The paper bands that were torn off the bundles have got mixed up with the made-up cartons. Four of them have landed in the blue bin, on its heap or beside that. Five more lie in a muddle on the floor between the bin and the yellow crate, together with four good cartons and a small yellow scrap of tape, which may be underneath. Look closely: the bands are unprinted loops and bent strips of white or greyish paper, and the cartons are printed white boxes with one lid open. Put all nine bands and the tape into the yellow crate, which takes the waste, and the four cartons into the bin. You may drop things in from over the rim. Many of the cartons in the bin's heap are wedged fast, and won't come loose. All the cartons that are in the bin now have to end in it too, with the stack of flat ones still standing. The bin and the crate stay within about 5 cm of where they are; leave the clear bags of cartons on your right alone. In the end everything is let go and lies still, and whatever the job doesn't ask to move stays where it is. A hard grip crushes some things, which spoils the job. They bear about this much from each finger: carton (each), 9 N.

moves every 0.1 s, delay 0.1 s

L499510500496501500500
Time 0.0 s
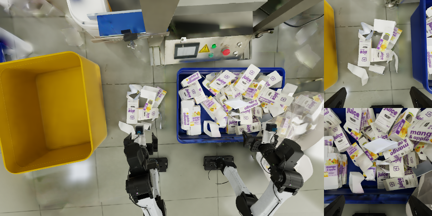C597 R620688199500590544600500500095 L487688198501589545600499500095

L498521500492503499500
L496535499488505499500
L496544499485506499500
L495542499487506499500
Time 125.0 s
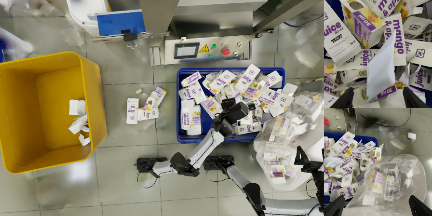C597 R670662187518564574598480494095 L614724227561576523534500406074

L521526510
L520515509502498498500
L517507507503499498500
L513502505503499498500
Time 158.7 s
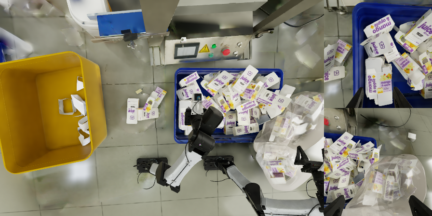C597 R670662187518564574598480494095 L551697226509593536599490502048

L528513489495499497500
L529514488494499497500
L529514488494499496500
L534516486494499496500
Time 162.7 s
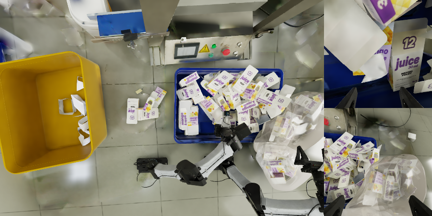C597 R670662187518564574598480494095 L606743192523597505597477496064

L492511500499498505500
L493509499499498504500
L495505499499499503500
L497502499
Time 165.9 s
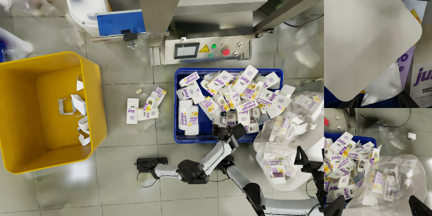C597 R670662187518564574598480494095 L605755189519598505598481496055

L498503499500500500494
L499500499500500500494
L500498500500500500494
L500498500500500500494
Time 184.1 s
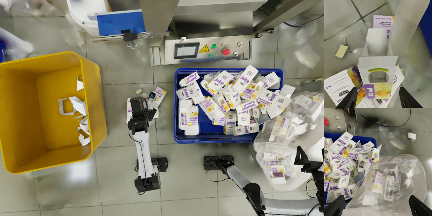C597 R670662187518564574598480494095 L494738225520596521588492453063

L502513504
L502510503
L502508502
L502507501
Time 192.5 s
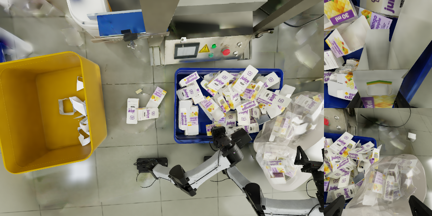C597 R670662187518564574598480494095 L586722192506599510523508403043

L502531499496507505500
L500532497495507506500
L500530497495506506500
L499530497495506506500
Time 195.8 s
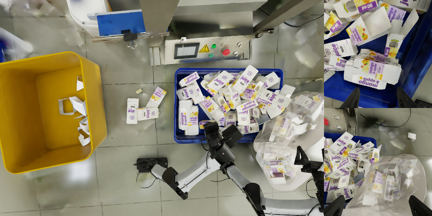C597 R670662187518564574598480494095 L571710200509599514529510405056

L468491515503497499500
L460490519504496498500
L469488517505496497500
L470488517505497497500
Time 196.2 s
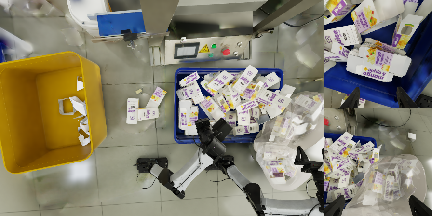C597 R670662187518564574598480494095 L559711205507599513533510406056

L470489518505497498500
L464491520505497498500
L469491517505497498500
L469490516505497498500
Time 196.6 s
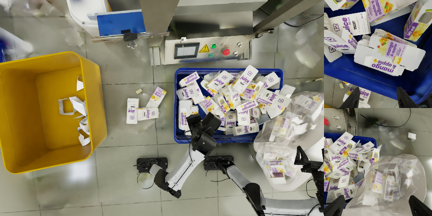C597 R670662187518564574598480494095 L549711211506599513537510408056

L469489517506498498500
L464490519505497499500
L470490516505497499500
L470491516505498499494
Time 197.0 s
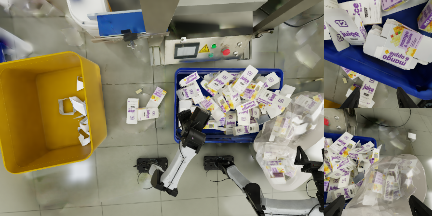C597 R670662187518564574598480494095 L539711216505599514541511410056

L468491518505498499494
L462492520505497500500
L469492517505497500500
L471493518505497500500
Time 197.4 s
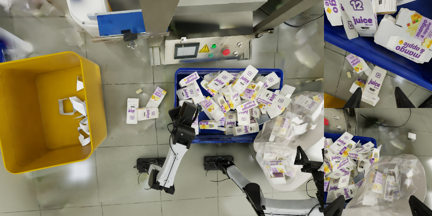C597 R670662187518564574598480494095 L528711220503599515545512411050

L469493520505497500500
L463494524504497500500
L469494522504497500500
L470497522503497501500
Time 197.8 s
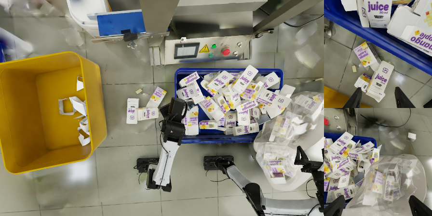C597 R670662187518564574598480494095 L518710226502598518549515414050

L469498520502498501500
L463497523503497501500
L467497518502497501500
L468498516501497501500
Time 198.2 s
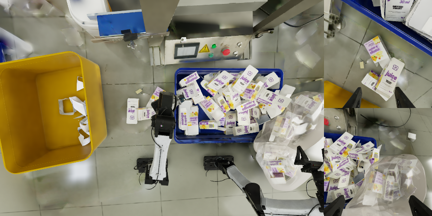C597 R670662187518564574598480494095 L508711232500598519552516416050

L468498517501497500500
L462499520501496500500
L467499515501496500500
L468503514500496501494
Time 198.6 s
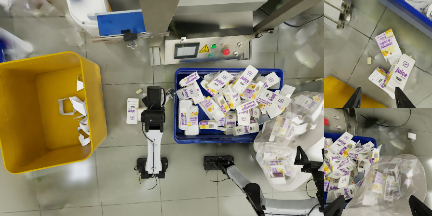C597 R670662187518564574598480494095 L498711238499598520555517418050

L469506514500497500494
L463508518501496501500
L469507513500496500500
L473515511498495500500
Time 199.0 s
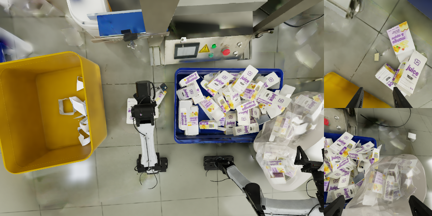C597 R670662187518564574598480494095 L488714243498598519558517421045

L478523510497495499500
L476531511496494499500
L480524510497495499500
L483528508496495499500
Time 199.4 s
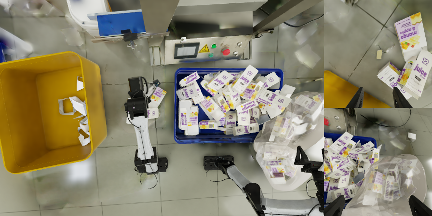C597 R670662187518564574598480494095 L483723244498599513562511422045

L490527507496495499500
L493527507497495499500
L493528506496495499500
L493524504497495499500
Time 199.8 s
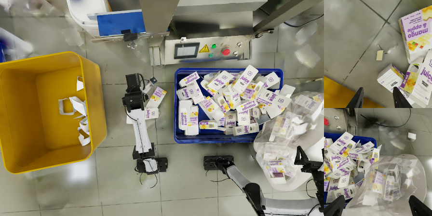C597 R670662187518564574598480494095 L481730245498600508563507423045

L493521503497495499500
L494518502497495499500
L494516502498495499500
L494516502498495499500
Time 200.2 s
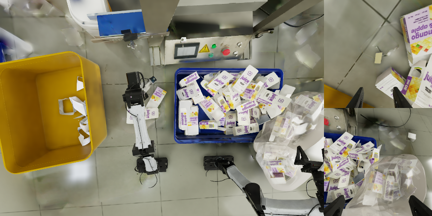C597 R670662187518564574598480494095 L481736246499600504564504424045

L494514502498495499500
L494514502498495499500
L494515501498495499500
L494512501498495500500
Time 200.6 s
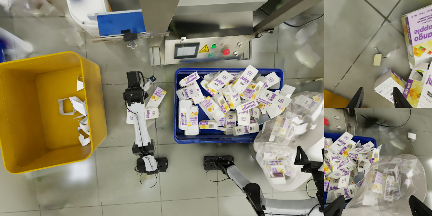C597 R670662187518564574598480494095 L481739246499600502565502424045

L494509501499496500500
L494507501499496500500
L494506501499496500500
L494506501500496500500
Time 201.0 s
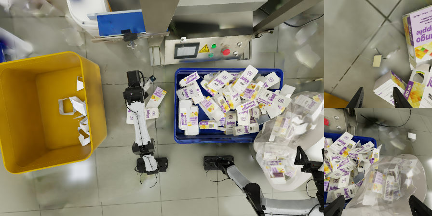C597 R670662187518564574598480494095 L481740246499600502566502425045

L494505501500497500500
L494504501
L496503500
L499502500
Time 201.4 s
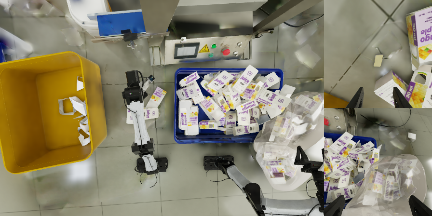C597 R670662187518564574598480494095 L480741246499600502568502427045

hold
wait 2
L500506500499504500500
L500512500498507500500
L500520500496512500500
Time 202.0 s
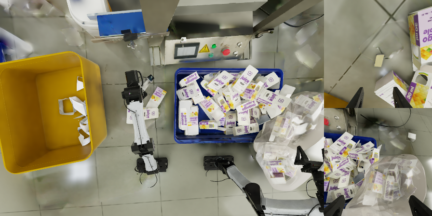C597 R670662187518564574598480494095 L480742246499600501568502426045

L499526499496516499500
L499526499497515500500
L499524500498513500500
L499522502500509500500
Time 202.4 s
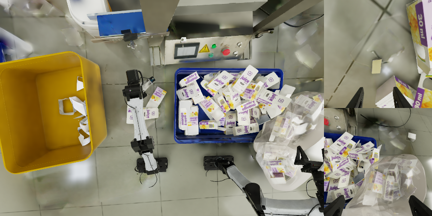C597 R670662187518564574598480494095 L480751245500600496558497419045

L498524504501506500500
L499526502501504500500
L498526504502503500500
L498520504502503500500
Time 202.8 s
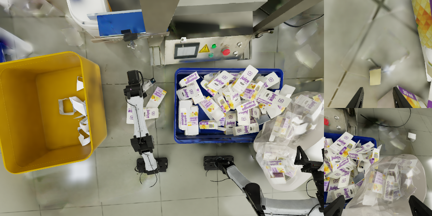C597 R670662187518564574598480494095 L480759244500600495556496417045

L498515505502502501500
L498509505502502500500
L498506503
L499503501501502500495
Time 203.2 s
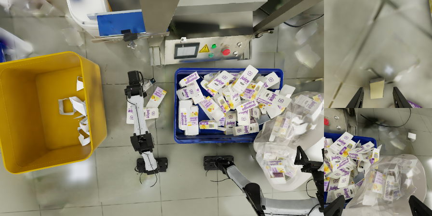C597 R670662187518564574598480494095 L480763246500600497556497417045

L499502499500502500495
L499501499500502500494
L499499500500502500494
L499499500500502500494
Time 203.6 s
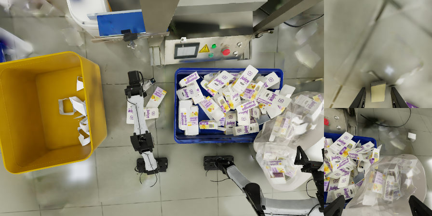C597 R670662187518564574598480494095 L480764246500600497555498417036

L499499499500501500494
L499499499500501500494
L500499499500501500494
L500499500500500500494
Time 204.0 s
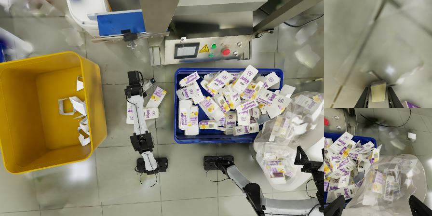C597 R670662187518564574598480494095 L479764246500600497554497416027

L500499500500500500494
L500498500500500500494
L500499500500500500494
L500498500500500500494
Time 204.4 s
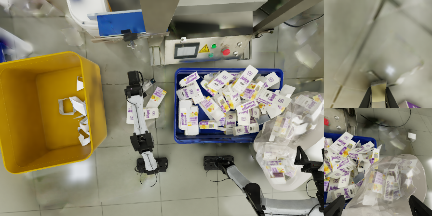C597 R670662187518564574598480494095 L479764246500600497554497416019

L500499500500500500494
L500499500500500500495
L500499500500500500495
L501485500500500500507
L500472500
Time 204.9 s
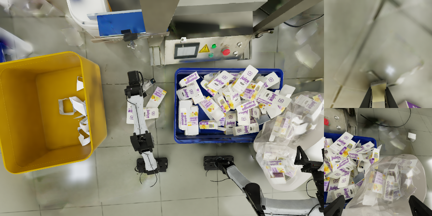C597 R670662187518564574598480494095 L479764246500600496554497416019

L500455501
L500445501
L501438497505497500500
L502438492508494499500
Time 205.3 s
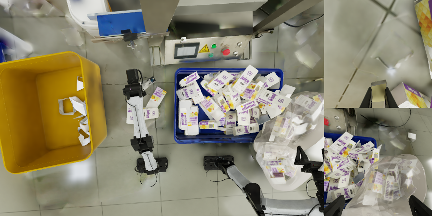C597 R670662187518564574598480494095 L479749249499600501554502416019

L503433490512490498500
L502419496519487498500
L502412500524485497500
L503413501525485497500
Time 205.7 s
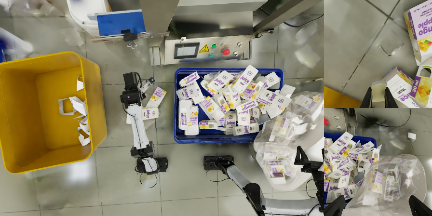C597 R670662187518564574598480494095 L478730247499599514561512422019

L503418503525484496500
L503421505525484496500
L502429507524486497500
L502432508523488498500
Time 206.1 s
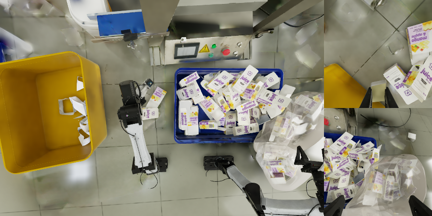C597 R670662187518564574598480494095 L479710246498595532572524434019

L501448507518491498500
L501463507514494498500
L502476505510496499500
L501480505508497499500
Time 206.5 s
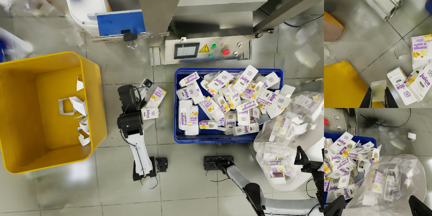C597 R670662187518564574598480494095 L479702247497592540576528441019

L501480504508498499500
L501480504508499500500
L501481504508499500500
L501483503507499500500
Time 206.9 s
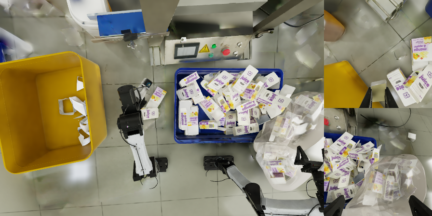C597 R670662187518564574598480494095 L479699247497590543577530443019

L500490503504500500500
L500499502
L500504502
L499506501
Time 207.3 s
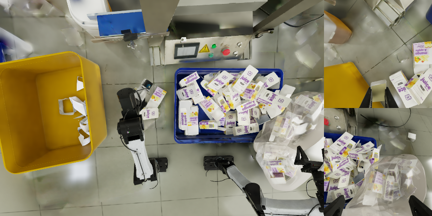C597 R670662187518564574598480494095 L479695247497588548577532445019

L499506501
L499506501
L499506501
L500506501
L500505501
L500505502
L500505501
L500502500
hold
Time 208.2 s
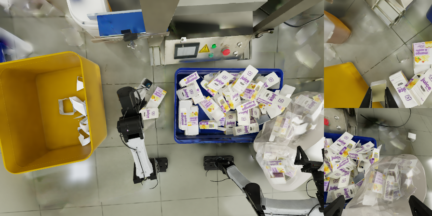C597 R670662187518564574598480494095 L479697248497588547577531445019

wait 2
L491490495502499503500
L482481490503498506500
L467469483506497511500
L455457476508496515500
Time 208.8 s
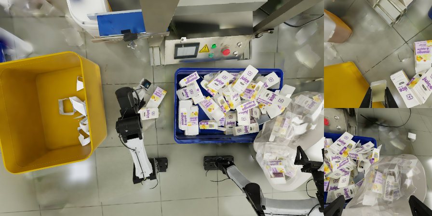C597 R670662187518564574598480494095 L475695247495588548577534446019

L453456473508496516500
L456456473508497517500
L461460475507497516500
L475470483505499512500
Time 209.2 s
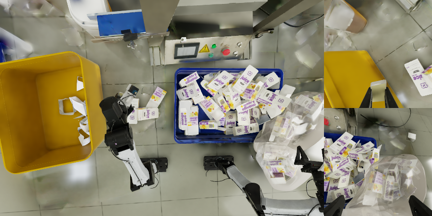C597 R670662187518564574598480494095 L460686240482584552574546451019

L472475484504498512500
L468476482503498512500
L461474478503497514500
L470475482504497512500
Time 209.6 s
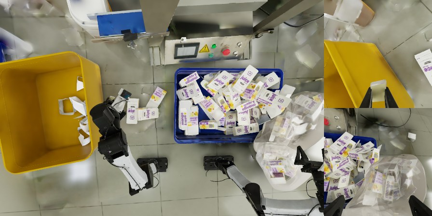C597 R670662187518564574598480494095 L450684236475582551571552452019

L471475482504498512500
L470477481503499512500
L463480478502498512500
L470484482501498510500
